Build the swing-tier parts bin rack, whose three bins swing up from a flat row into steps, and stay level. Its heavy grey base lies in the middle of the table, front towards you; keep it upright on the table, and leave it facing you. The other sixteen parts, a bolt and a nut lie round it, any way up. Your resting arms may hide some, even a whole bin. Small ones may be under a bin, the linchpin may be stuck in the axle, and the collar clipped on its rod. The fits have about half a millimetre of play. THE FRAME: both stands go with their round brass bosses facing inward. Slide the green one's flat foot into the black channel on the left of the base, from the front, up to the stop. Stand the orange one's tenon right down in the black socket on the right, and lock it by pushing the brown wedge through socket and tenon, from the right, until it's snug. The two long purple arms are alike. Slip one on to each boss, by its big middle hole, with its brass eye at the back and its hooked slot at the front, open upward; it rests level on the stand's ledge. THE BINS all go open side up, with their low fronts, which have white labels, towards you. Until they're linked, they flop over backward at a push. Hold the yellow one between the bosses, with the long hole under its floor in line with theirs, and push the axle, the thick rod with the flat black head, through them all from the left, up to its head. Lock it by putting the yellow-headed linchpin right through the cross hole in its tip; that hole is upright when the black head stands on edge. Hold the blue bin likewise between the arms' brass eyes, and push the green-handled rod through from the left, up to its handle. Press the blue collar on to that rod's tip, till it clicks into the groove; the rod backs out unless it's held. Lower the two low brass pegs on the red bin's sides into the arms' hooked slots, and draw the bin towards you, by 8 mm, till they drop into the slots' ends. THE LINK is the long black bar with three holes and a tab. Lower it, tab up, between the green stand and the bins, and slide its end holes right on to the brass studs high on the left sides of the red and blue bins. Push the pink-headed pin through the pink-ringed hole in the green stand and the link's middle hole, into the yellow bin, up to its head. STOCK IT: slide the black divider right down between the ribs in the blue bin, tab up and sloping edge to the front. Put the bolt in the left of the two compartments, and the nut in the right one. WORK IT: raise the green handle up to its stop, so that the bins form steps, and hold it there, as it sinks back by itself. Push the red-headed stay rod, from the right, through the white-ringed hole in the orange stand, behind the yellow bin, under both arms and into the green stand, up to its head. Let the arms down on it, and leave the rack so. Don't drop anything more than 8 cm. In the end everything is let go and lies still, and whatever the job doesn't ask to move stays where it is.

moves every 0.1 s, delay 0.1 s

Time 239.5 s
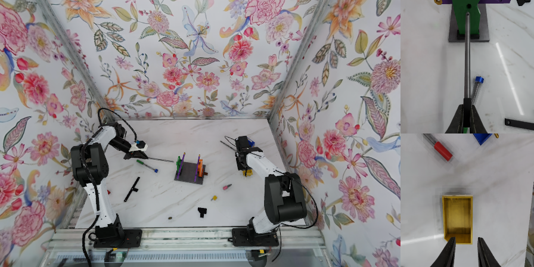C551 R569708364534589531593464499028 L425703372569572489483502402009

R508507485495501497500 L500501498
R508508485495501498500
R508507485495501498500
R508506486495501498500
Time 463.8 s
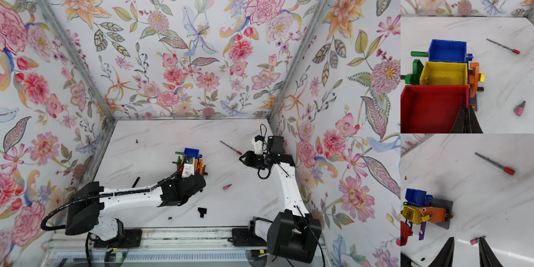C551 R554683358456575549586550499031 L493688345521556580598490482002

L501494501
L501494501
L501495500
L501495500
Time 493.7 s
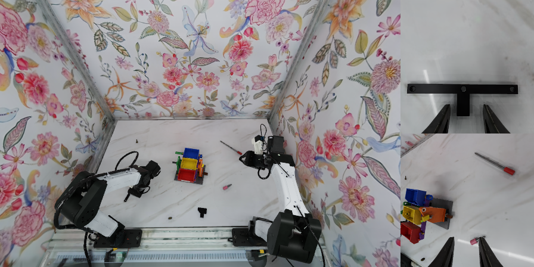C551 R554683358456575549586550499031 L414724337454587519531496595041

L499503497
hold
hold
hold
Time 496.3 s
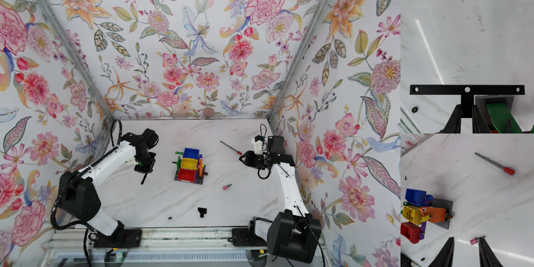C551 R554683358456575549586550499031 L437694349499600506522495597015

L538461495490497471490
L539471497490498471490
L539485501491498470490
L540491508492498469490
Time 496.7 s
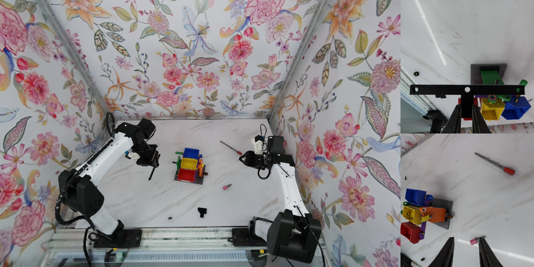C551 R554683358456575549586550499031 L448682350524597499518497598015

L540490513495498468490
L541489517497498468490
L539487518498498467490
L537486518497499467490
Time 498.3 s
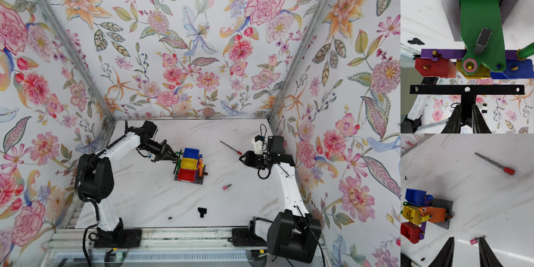C551 R554683358456575549586550499031 L471685361582556487516500599015

L504488503501499492490
L503487502501500493490
L503487502501500493490
L503487502501500493490
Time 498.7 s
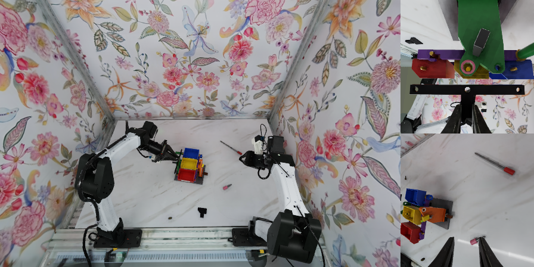C551 R554683358456575549586550499031 L472685361583554488515499599015

L503487502501500493490
L503487502501500494490
L502487502501500494490
L502487502501500494490
L503487502501500494490
L502487502501500494490
L502487502501500494490
L502487502501500494490
L503487502501500494490
L502487502501500494490
L502488502501500494490
L502489502501500495490
L502490502501500495490
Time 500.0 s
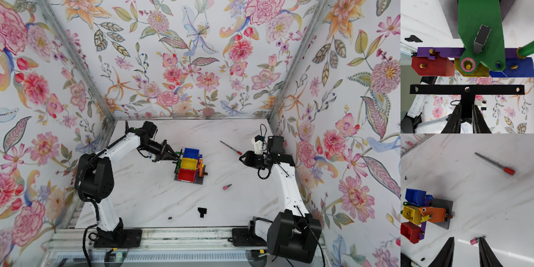C551 R554683358456575549586550499031 L472684361584553488515499599015

L502490501501500496490
L502490502501500496490
L502490502501500496490
L502490502501500496490
L502490502501500496490
L502490502501500496490
L502491502501500496490
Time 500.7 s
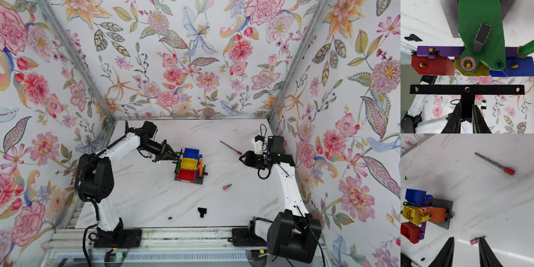C551 R554683358456575549586550499031 L472684361585552487515499599015

L502492502502500497490
L501494501
L501495501
L501496501
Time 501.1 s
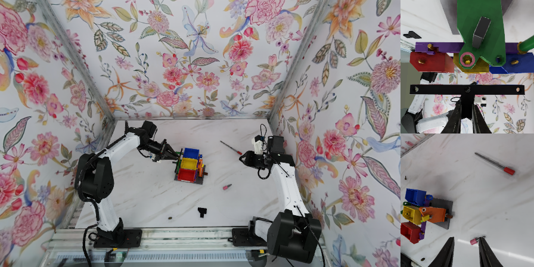C551 R554683358456575549586550499031 L472683361586550487515499599015

L501496501
L502499500
L503503498500501499490
L502506499500500499490
L499510499
L499513499
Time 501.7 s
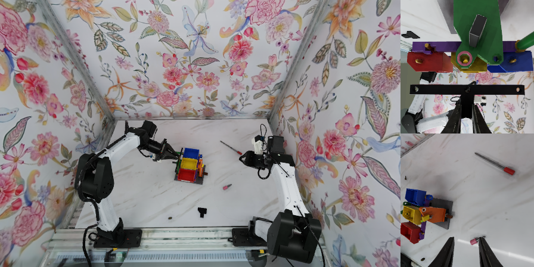C551 R554683358456575549586550499031 L472683362586550488515497599015

L499514499499499499490
L499512499
L499512499
L500511500
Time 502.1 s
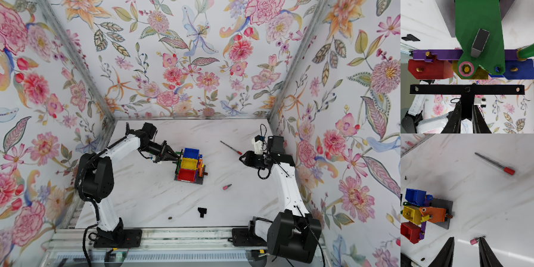C551 R554683358456575549586550499031 L472686361586549488515498599015

L500511500
L498510499
L497508499
L496507499
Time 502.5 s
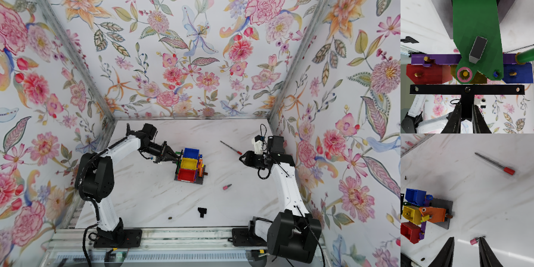C551 R554683358456575549586550499031 L472687362587549489515497599015

L496507499
L498507498
L499506497
L499506496
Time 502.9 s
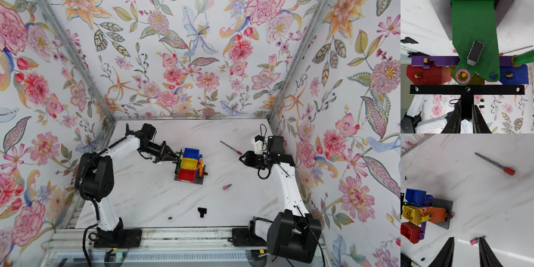C551 R554683358456575549586550499031 L471688362587549489514497599015

L499505496
L499505496
L499505496
L499506496
L499505496
L499505497
L499504497
L499504497
L499504497
L500504497
L500504497
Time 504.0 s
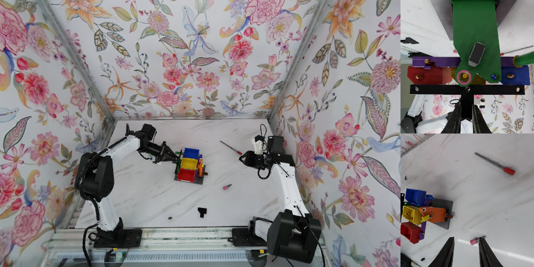C551 R554683358456575549586550499031 L471688362587549489514497599015

L500504498
L500503499
L500503499
L500503499
L500503499
L500503499
L500503499
L500502499
L500502499
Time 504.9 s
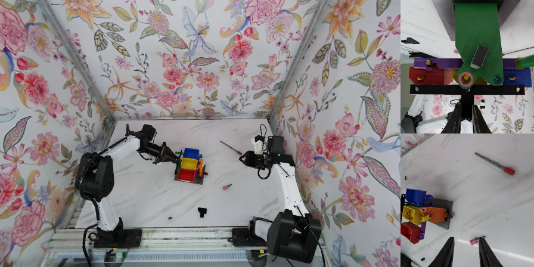C551 R554683358456575549586550499031 L471689362587548489514498599015

hold
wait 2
L502502499
L503504498
L503504498
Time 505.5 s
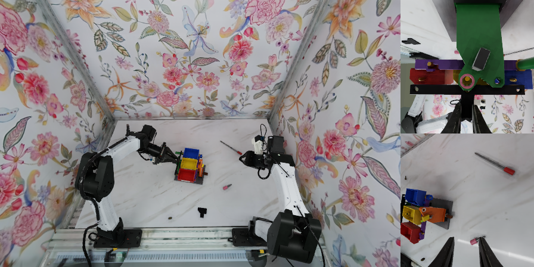C551 R554683358456575549586550499031 L471689361587548488514499599015

L504504499501501500490
L504502500
L503503501
L503504500
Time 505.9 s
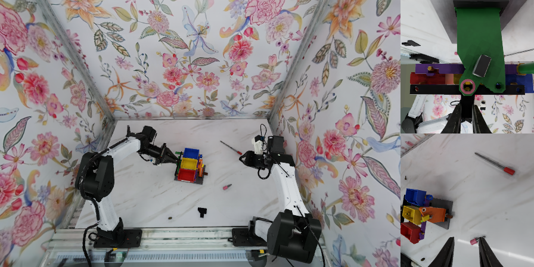C551 R554683358456575549586550499031 L471691361587548488514498599015

L503505500
L503503499
L503501500
L503500500
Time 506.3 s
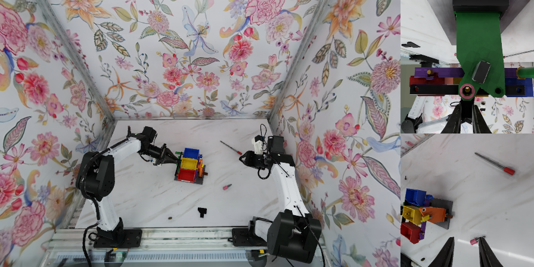C551 R554683358456575549586550499031 L471692361587548488514498599015

L502500500
L502500500
L502500499
L503500499
L503500499
L503500499
L502500499
L502500499
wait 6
L502500499500500499490
L503500499500499498490
L503500499
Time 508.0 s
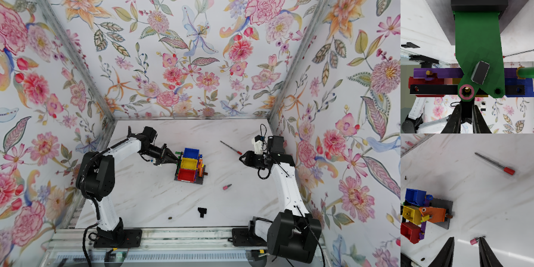C551 R554683358456575549586550499031 L471692361587548488515497599015

L502497500
L501496500
L501496500
L501496500
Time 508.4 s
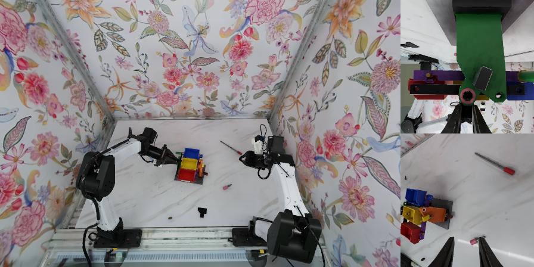C551 R554683358456575549586550499031 L471693361587547489514498599015

L501496500
L501496500
L501496500
L498497501
L496499502
L493500503
L493500503
L497498501
L499495500
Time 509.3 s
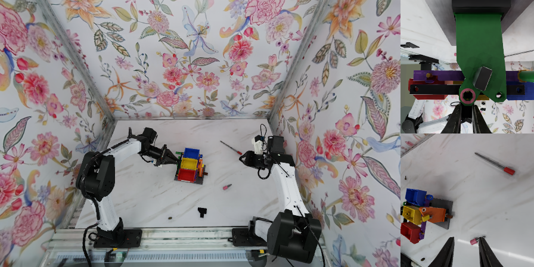C551 R554683358456575549586550499031 L471693361588547488514498599015

L499495500
L499496500
L498496501
L498495501
L498496501
L498495501
L498495501
L498496501
L499495501
L499495501
L498495501
L498496501
L498495501
L498496501
L498496501
L498495501
L499496500
L499496500
L499496501
L498496501
L498496501
L498496501
L498495501
L498496501
L499496500
L499496500
L499496500
L499496500
L499496500
L499496500
L499496500
L499496501
L499496501
L499496501
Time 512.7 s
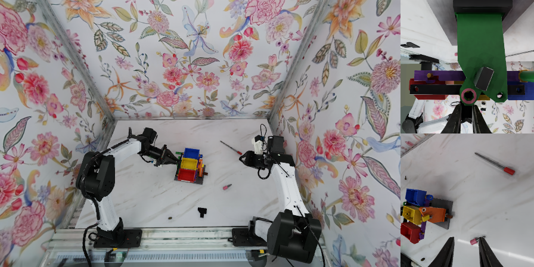C551 R554683358456575549586550499031 L471693361587547488514498599015

L499496502
L499496502
L499496502
L499496502
L499496502
L499496503
L499496503
L499496503
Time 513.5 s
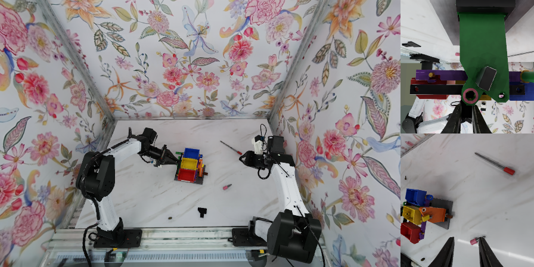C551 R554683358456575549586550499031 L471693360587547488514499599015

L500496503
L500496503
L500497503
L500497503
L500497503
L500497503
L500497503
L500497503
L500497503
L500497503
L500497502
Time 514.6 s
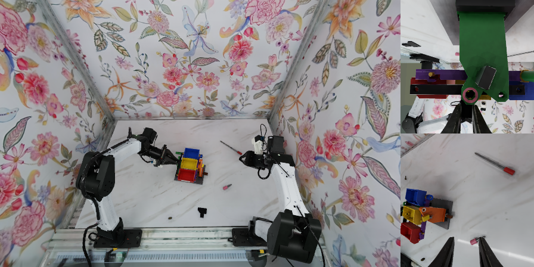C551 R554683358456575549586550499031 L471693361587547488514499599015

L500498501
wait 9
L502500499
L505500498500501500490
L505500498
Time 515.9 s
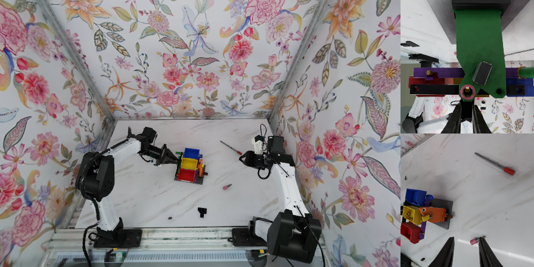C551 R554683358456575549586550499031 L471692361588547489514497599015

L506501497
L506500498
L506501498
L507501497
